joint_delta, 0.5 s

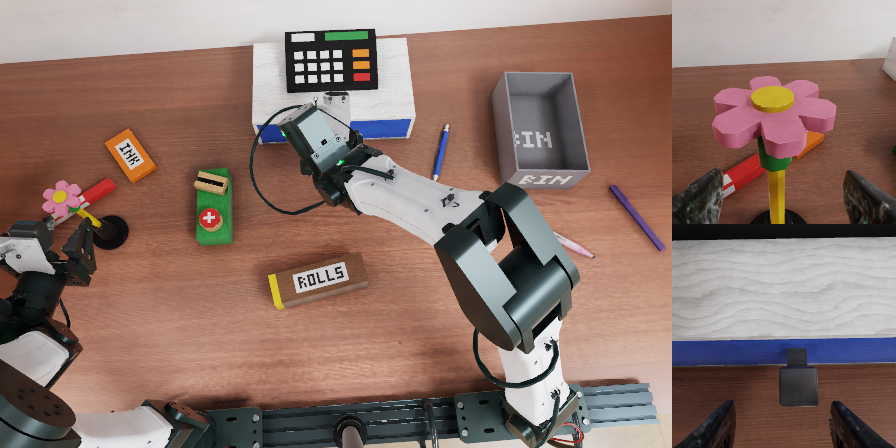R joints 36 124 85 -13 26 30, 471 14 81, 70 -2 -71, -3 -100 -1, 45. L joints 52 96 26 49 56 19, 321 432 136, 97 -11 -21, -11 -99 0, 55. Camera 72 30 786, 32 -2 -95, -7 -100 0

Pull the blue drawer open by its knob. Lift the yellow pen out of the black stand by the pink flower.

R474545499566480463499 L432572513617393422499
